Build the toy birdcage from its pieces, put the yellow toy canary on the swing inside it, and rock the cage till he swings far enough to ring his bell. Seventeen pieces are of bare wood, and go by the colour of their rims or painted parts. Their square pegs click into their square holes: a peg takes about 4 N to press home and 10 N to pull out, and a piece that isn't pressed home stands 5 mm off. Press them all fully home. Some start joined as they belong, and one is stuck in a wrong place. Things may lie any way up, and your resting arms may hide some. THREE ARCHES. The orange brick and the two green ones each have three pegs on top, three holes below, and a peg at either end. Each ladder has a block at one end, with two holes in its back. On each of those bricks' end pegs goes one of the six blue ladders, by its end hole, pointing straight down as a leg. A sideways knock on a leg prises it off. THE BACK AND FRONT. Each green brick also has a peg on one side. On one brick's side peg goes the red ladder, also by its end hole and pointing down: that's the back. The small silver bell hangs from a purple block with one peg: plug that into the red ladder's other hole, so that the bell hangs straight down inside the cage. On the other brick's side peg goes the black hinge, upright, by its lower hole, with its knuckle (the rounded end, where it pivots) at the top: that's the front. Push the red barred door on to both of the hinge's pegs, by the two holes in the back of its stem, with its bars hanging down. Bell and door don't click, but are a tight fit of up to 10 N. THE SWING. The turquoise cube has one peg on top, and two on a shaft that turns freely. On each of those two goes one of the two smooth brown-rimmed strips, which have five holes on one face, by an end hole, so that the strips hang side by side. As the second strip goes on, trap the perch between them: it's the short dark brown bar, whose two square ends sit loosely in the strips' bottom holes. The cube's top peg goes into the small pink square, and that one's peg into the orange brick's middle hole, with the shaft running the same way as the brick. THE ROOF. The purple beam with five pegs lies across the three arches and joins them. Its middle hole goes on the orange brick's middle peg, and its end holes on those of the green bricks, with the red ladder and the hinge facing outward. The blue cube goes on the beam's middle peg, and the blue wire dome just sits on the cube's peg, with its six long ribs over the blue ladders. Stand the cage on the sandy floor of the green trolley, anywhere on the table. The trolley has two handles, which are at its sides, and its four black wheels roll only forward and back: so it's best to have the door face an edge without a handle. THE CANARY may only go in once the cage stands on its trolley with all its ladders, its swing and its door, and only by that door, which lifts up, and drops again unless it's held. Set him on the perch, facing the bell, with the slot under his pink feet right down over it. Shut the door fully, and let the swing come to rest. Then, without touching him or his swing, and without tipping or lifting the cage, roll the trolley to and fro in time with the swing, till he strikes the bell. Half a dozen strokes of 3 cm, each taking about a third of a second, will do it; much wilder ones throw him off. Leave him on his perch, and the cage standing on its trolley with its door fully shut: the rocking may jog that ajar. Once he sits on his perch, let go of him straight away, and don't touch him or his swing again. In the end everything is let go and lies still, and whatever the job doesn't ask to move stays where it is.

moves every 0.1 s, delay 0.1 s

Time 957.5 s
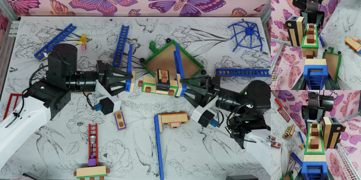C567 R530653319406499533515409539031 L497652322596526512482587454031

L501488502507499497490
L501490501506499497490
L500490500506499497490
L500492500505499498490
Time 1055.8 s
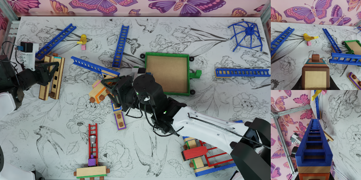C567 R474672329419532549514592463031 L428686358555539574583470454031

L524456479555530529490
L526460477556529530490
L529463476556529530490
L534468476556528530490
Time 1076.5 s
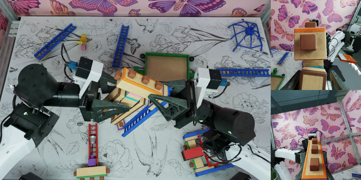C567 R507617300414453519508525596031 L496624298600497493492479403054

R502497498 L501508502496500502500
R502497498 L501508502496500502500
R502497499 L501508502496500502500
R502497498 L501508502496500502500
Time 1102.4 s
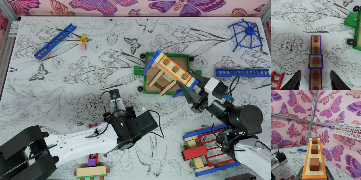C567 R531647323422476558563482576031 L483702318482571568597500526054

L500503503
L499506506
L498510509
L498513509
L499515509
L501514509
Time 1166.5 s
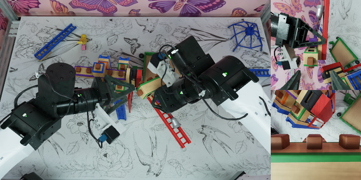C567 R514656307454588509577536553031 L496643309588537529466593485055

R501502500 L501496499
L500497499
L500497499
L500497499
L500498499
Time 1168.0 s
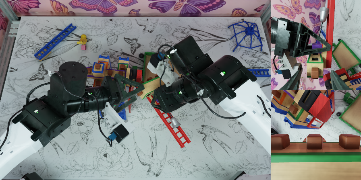C567 R514657308454589508578535552031 L502644310589537528466593486055

L511504508
L508504507
L507502507
L507502507
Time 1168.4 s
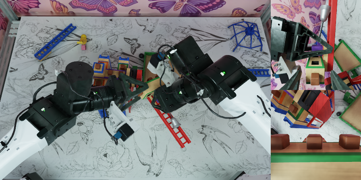C567 R514657307454589508578535552031 L505645311589537528466593486055

L508503507
L509505507
L507504507
L504502506
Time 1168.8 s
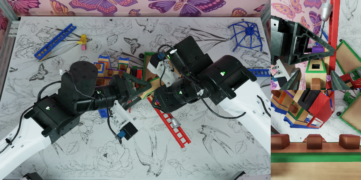C567 R515657307454589508578535552031 L507646312589537528466593486055

L502501505
L501501504
L501501504
L501501503
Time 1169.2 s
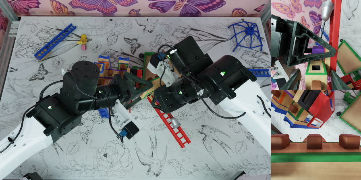C567 R515657307454589508578535552031 L507646312589536529466593486055

L501501503
L501502502
hold
hold
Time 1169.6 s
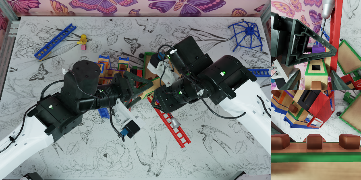C567 R515657307454589508578535552031 L508646313588536530466593485055

hold
hold
L500501500500500501460
L500501499500500501460
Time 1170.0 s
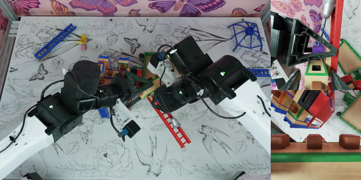C567 R515657307454589508578535552031 L508646313588536530467593486046

L499501500500500501463
L499500500500501501470
L499500500500501501470
L499500500500501501470
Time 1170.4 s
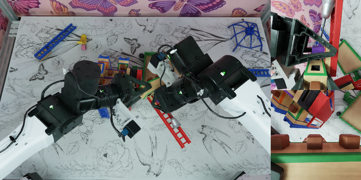C567 R515657307454589508578535552031 L508646313588537530466593485031

hold
hold
hold
hold
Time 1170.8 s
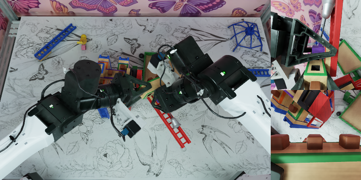C567 R515657307454589508578535552031 L508646313588537529466593485031

hold
hold
L501500498
L501500498
hold
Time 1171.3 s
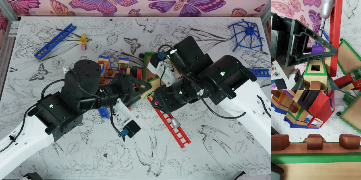C567 R515657307454589508578535552031 L508646313588537529465593486031

R500500500500500500525
R500500500500500500525
R500500500500500500522
L500498501
L500496502
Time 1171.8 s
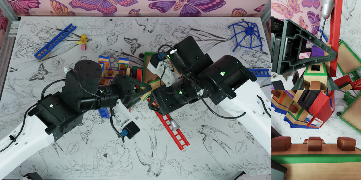C567 R514657307454589508578535552054 L508647312588539528464592485031

L500496502
L500496502
L501497502
L501496501
L501497501
L500497502
L499498502
hold
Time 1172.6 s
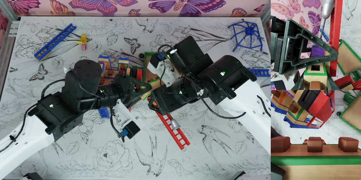C567 R515657307454589508578535552054 L508647312588538528465593486031

hold
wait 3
R503494500
R506489499
R510480500501502501500
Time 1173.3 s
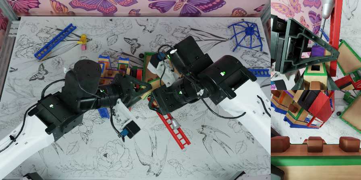C567 R515657307455589508578535552054 L508646313588537528465593486031

R512472502502503502500
R515467503504506503500
R516465503505509504500
R522461507506516505500
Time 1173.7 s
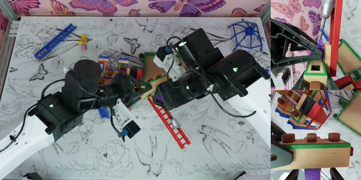C567 R518650309453588512579535549054 L508646313588537528465593486031

R527456513506524506500
R532469529501534504500
R533487542496541501500
R534510551489544499500
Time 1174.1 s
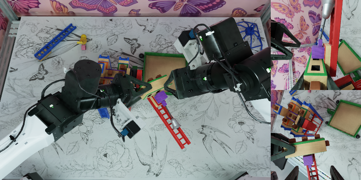C567 R526639315454584528587538531054 L508646313588537528465593486031

R533526556485545497500
R535534555484545497500
R536533552486544496500
R538533548489543496500
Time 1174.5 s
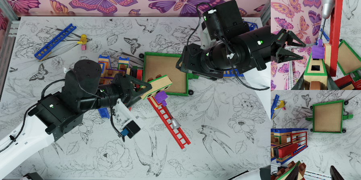C567 R536648331470590531592536485054 L508646313588537528465593486031

R538533547490542496500
R541537543491541496500
R542539542491540495500
R545541538492539495500
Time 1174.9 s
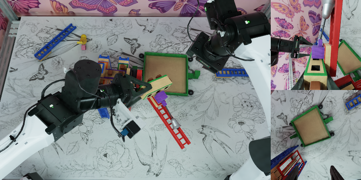C567 R548661344486596526579527445054 L508646313588537528465593486031

R546541536492539494500
R548542531493539493500
R549542528493538492500
R550544523494538492500
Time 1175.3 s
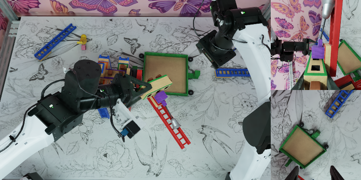C567 R562676354499599517554515417054 L508646313588537528465593486031

R551544520494537491500
R552545515494536491500
R552545511494535490500
R541543507496527491500
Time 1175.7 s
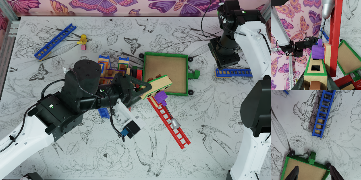C567 R577691359510599507522505403054 L508646313588537528465593486031

R531541504498519492500
R518526502499510494500
R509516500499505496500
R506509500499503496500
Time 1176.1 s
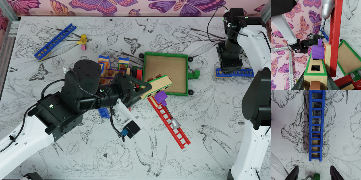C567 R586702361515599503504503400054 L508646313588537528465593486031

R505507497498502497500
R505507495497502497500
R505507494496502497500
R504506494496501497500
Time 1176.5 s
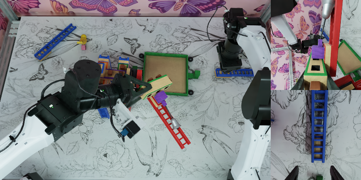C567 R586702362516599505502504400054 L508646313588537528465593486031

R503505495496501498500
R502503495
R501500497
R500498499
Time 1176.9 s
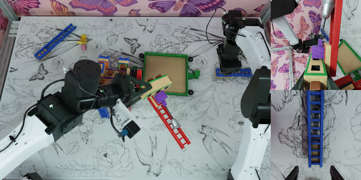C567 R587704361518598501501501400054 L508646313588537528465593486031

R500498500
R500498501
R500498502
R499498502
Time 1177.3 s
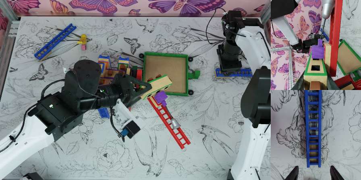C567 R587704360518598500501500400054 L508646313588537528465593486031

R499498502
R500498502
R500498502
R500499502
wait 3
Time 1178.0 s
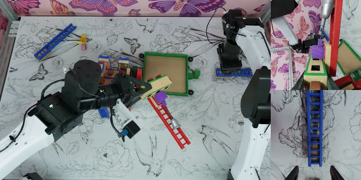C567 R587703361518598501501501400054 L508646313588537528465593486031

R499505499
R499510499
R500514499
R501518499
R502519499
R503520500
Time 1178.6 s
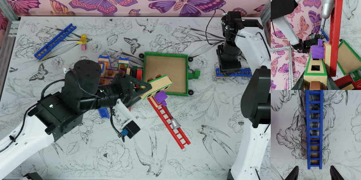C567 R587706361518598501501501400054 L508646313588537528465593486031

R502516500
R502515500
R502514500
R503515499
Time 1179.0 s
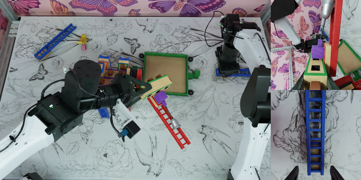C567 R588709361518598501501501400054 L508646313588537528465593486031

R503516499
R503517498
R503517498
R502514498
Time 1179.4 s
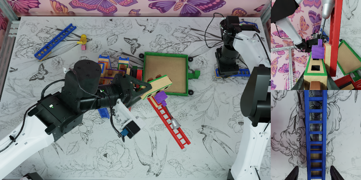C567 R588712361518598501500501400054 L508646313588537528465593486031

R501511499
R501508498
R501507498
R501507497
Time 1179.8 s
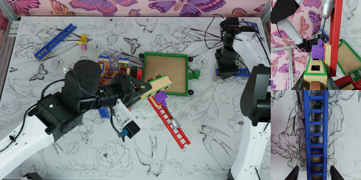C567 R589713361518598502500502400054 L508646313588537528465593486031

R501507497
R500506497
R500504499
hold
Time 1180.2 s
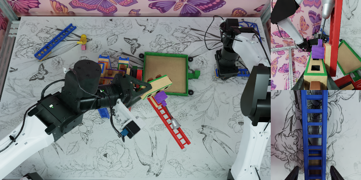C567 R589714361518598501501501400054 L508646313588537528465593486031

hold
hold
hold
R500500499500500500460
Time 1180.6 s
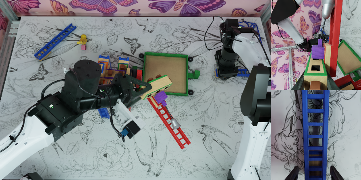C567 R589715361518598501502501400054 L508646313588537528465593486031

R500500499500500500460
R500500499500500500464
R500499500500500500470
R500499500500500500470
